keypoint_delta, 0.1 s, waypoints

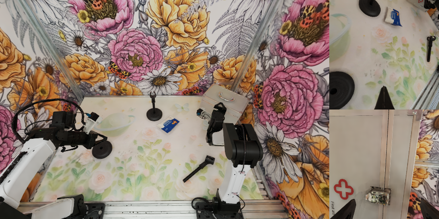R 332 666 566, 43 13 89, 4 -99 13, 96. L -285 605 335, 62 70 37, 76 -39 -52, 0. Camera 797, 0 76 65, 100 0 0

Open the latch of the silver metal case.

R501499501501503500501494500 L500499501500500499500500499
